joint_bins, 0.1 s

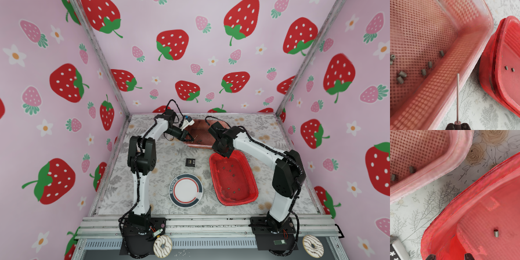R joints 38 105 89 -60 10 70, 334 -79 123, 30 1 -96, -52 -84 -17, 22. L joints -12 127 106 -58 53 28, 423 78 121, -6 -80 -59, -69 -40 60, 4. Camera -124 63 878, 63 0 -77, -1 -100 0

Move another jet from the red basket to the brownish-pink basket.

126 124 114 131 126 127 62 128 128 128 128 128 128 0
